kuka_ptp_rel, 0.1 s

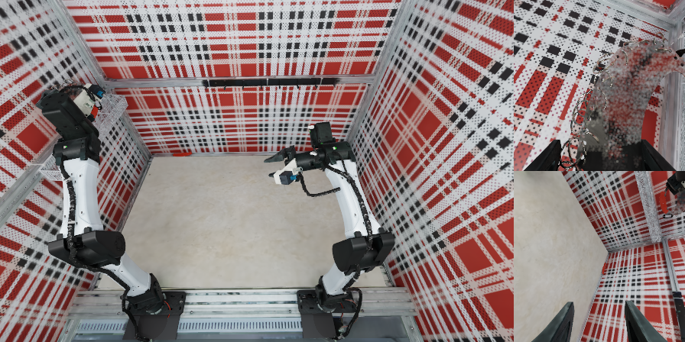R joints 8 94 109 -70 -62 -118, 327 -109 375, 14 91 -39, 47 29 83, 49. L joints 17 99 122 -17 -29 73, 443 522 553, 69 72 9, 29 -17 -94, 71. Camera -121 -71 894, 64 1 -77, 0 -100 -2

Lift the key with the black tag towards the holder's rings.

R: GRIP(50.0)
L: PTP_REL {A1 0.92, A2 0.20, A3 0.48, A4 -0.93, A5 1.31, A6 -0.19}
L: GRIP(39.7)
